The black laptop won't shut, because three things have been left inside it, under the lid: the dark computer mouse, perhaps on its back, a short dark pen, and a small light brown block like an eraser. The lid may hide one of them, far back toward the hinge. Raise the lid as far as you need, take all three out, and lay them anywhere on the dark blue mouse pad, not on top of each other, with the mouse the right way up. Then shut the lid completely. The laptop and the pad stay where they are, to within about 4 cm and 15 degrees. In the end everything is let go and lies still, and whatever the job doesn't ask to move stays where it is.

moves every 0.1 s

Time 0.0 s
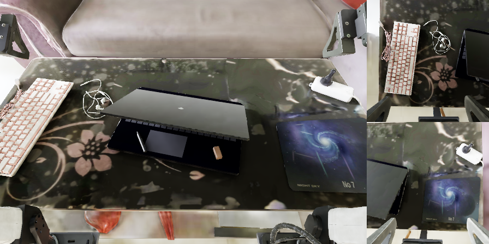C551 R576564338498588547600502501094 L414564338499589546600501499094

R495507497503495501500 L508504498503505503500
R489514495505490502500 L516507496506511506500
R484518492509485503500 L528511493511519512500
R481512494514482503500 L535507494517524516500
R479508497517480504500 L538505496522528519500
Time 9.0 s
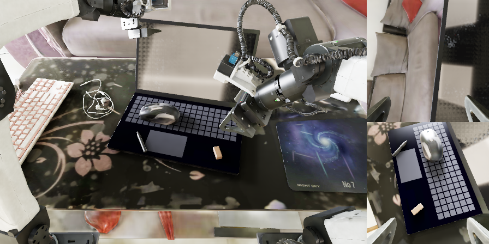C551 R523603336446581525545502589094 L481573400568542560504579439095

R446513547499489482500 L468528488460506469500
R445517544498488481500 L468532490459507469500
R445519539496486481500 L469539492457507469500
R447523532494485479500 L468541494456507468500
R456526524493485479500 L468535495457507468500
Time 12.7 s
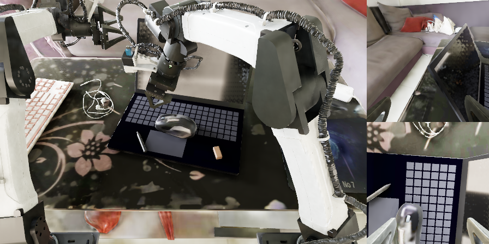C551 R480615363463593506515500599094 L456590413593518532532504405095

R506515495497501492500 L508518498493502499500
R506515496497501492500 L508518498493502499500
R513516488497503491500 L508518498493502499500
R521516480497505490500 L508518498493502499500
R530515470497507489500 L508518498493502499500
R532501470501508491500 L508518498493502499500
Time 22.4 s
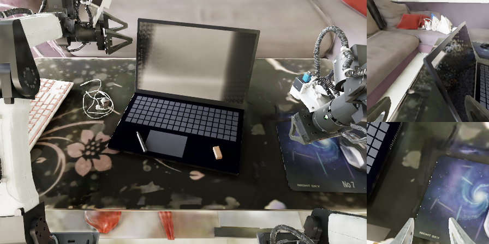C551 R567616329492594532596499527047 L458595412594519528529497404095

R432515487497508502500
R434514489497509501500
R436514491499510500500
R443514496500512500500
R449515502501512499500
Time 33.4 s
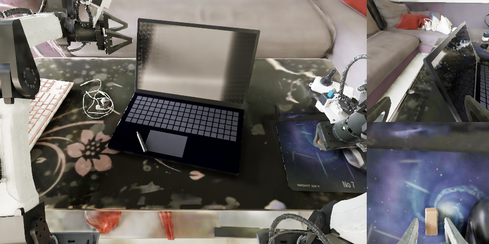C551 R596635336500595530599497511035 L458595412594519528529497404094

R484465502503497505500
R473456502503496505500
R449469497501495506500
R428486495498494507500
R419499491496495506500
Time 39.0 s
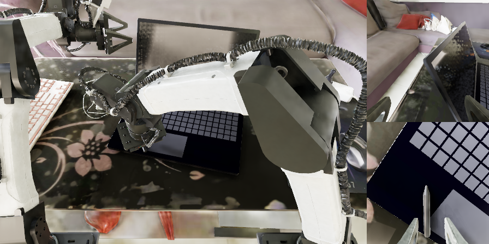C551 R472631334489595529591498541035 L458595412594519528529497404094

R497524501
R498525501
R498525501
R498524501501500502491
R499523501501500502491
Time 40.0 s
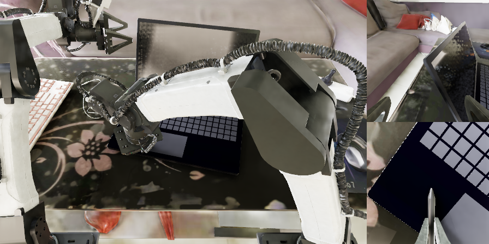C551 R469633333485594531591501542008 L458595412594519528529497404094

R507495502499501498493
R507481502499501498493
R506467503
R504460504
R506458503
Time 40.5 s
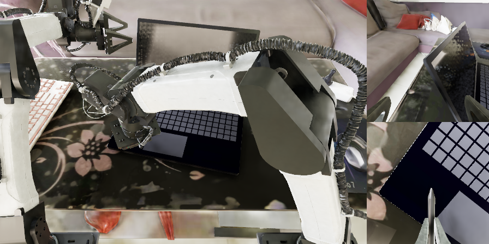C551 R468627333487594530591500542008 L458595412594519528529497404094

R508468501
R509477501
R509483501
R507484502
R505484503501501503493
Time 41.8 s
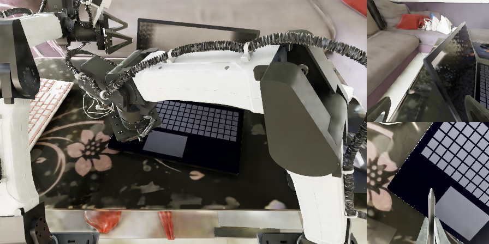C551 R470619333486594530591500542008 L458595412594519528529497404094

R503500502
R503504500
R502505500
R502505500
R502505500
R502505500
R502505500
R502505500
R502505500
R503505500
R503504500
R502503500
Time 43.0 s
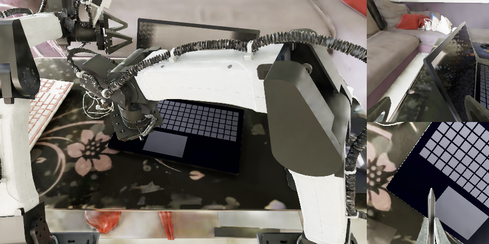C551 R470619333486594531591500541008 L458595412594519528529497404094

R501502500
R501502499
R500502500
R515501500499501500493
R531500501499502500493
R552496502500504500493
R558487506502504503493
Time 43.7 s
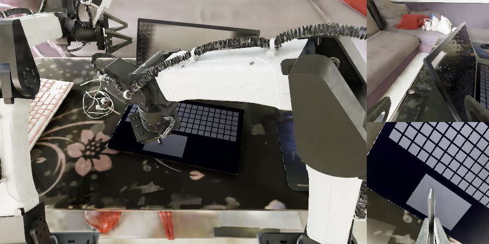C551 R485621332493596528593496536008 L458595412594519528529497404094

R560484508503503505493
R561485509503502506493
R561490508502502506493
R561493506502501505493
R560497505501500505493
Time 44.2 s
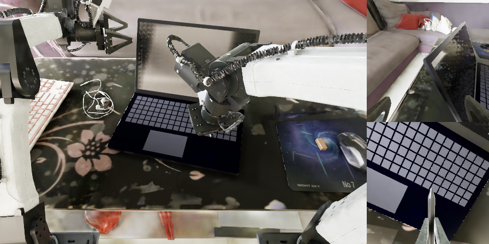C551 R518617334497595531597496524008 L458595412594519528529497404094

R560499505501499505493
R560502506501498505493 L513502499
R559505506501497505493 L526504498
R558508507502496505493 L537506497
R557510508502495505493 L545503497
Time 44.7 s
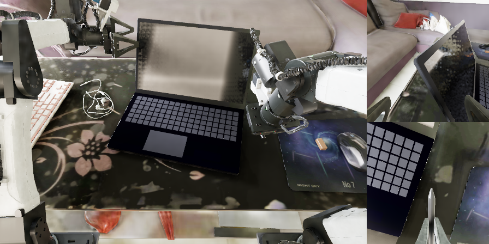C551 R548618335500595530599496513008 L463597411594519527528495404094

R557510510503495505493 L543495495503499501500
R556509512504494505493 L536490494504497501500
R546510513505492505493 L519482488504496501500
R537512513506491505493 L506477482504496501500
R521520514506489505493 L498474478504496500500
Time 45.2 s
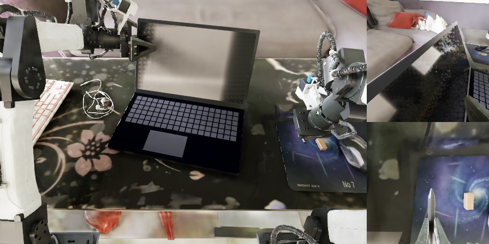C551 R576622334502596529600497504008 L477597404595519525526494404094

R511528514504489505493 L496474476504497500500
R503532514504490504493 L495472469504499499500
R500532516505491504493 L495470462504501499500
R498526516507493504493 L493469450504503499500
R496520517507494504493 L492470442505504498500
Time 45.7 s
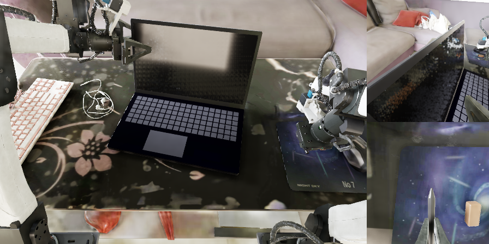C551 R582635333500596527600498509008 L473590391592522531533493406094

R494516517507494504493 L490474436506504498500
R493515516506495504493 L490479433506505498500
R493513514505495504493 L490487434507506498500
R493510512505496504493 L490492434507506498500
R493509512505496504523 L491501433504507503500
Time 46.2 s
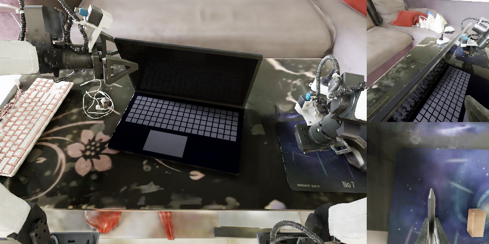C551 R582637334500596529600497509010 L467587368591523533535496406095

R493507512504496504523 L492508433501507508500
R493505512504496504517 L493520434496507515500
R486505510503494506500 L492535431490506519500
R486492511503494506500 L492550433485505522500
R486479511503494506500 L491561433482503524500
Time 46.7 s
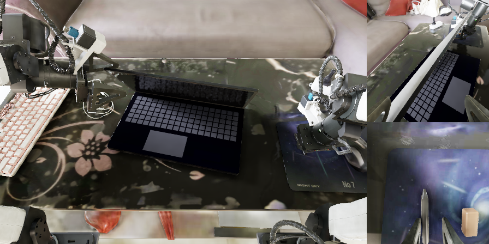C551 R584637335502596529600496508029 L463590349586540532532508405095

R488462511503495506540 L491568438481502526500
R490447511504495506540 L490573442480501528500
R496436509506498505540 L492575450481501528500
R500435503506501506526 L492576455482500527500
R503440498505503507516 L491568465485500520500
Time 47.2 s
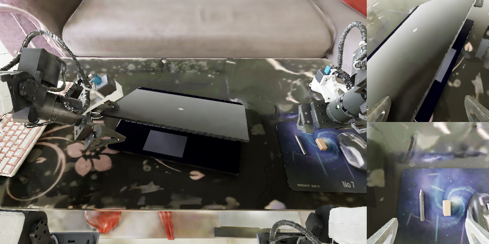C551 R586616338503593537600495505092 L461612332571566524529504404095

R504446497504504507500 L491558473489499514500
R500458498503502507500 L491546483493498509500
R496467500503501507500 L494540489496499506500
R493479501502499507500 L496534494497500504500
R491486503502498506500 L497531496497500504500
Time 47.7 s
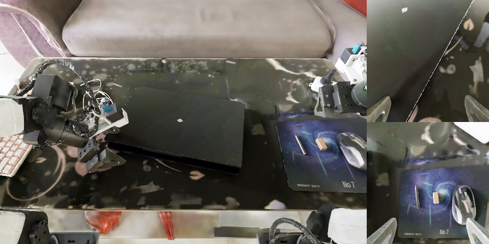C551 R590603336504592538600496499093 L460625326566573520529500404095

R491490505503498506500 L497528497497500503500
R491491506503497505500 L498527496498500503500
R492491508504497505500 L498527496498500503500
R492490509505497505500 L498527495497500503500
R493490510505497504500 L498522495497500503500
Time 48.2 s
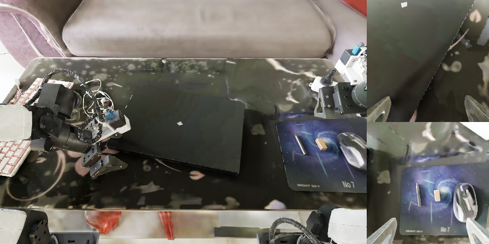C551 R589603335503593537600497499093 L460631327565573521529501404095

R493490509505498504500 L498519494497500503500
R493490509505498504500 L497506491495500503500
R493490509505498504500 L497493489494500503500
R493490509505498504500 L492475491493498504500
R493490509505498504500 L486457495494495504500
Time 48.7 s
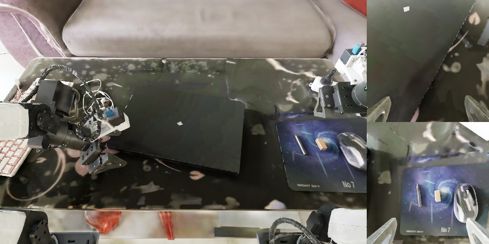C551 R589603336502593537600498499093 L459626328565573522530503405095

R494491509505498504500 L473451501493490506500
R495493507503498503500 L460457499490484508500
R497496504 L457469495486483509500
R498498503 L460476491485484509500
R498500502 L470483489486488508500
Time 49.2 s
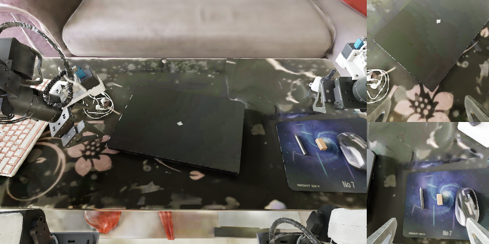C551 R588601338500591540600500501093 L447606334555577533547505412095

L475488489488490506500
L484497488490494504500
L490502489491496503500
L494504491493498502500
L496503493494498502500
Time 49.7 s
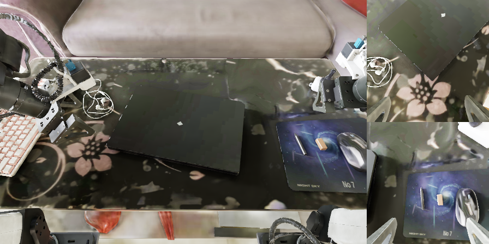C551 R588600338499591541600500501093 L443603332550580532551502414095

L496502495495498502500
L496502496496498502500
L496501496496498502500
L496501496496499502500
L496501496496499501500
L497501496496499501500
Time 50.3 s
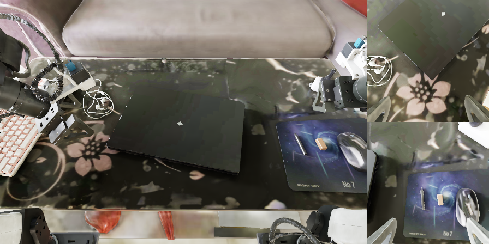C551 R588600338499591541600500501093 L442604332550581531552501414095

L497501496496498501500
L497501496496498501500
L497501496496499501500
L497501496496499501500
L497501496496499501500
L497501496496499501500
L497501497497499501500
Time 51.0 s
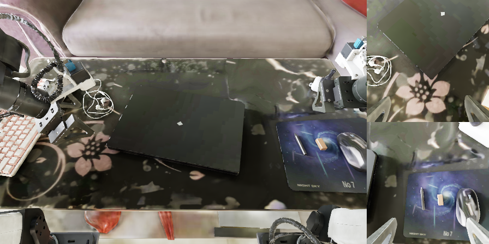C551 R588601338499591540600501501093 L442603332550581531552501414095

L497502497497499501500
L497503498497499501500
L497503498497499501500
L497503499
L497503499
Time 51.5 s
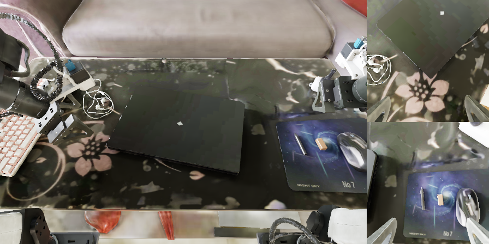C551 R588601338499591540600501501093 L442603331549582530552500414095

L497503499
L497503499
L497503499
L497503500
L498503500
L499502500
L499502500
hold
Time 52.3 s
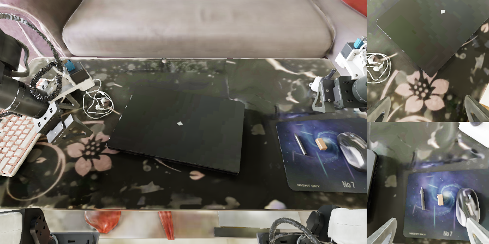C551 R588601338499591540600501501093 L442603331549582530552500415095

L500502500
L500502500
L500502500
L500502500
L500502500
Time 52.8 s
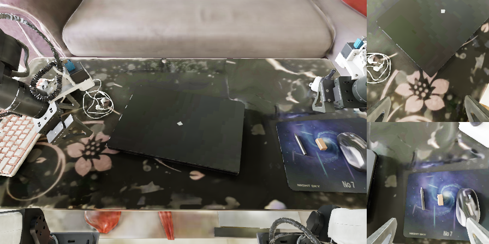C551 R588601338499591540600501501093 L442603331549582529552500415095

done
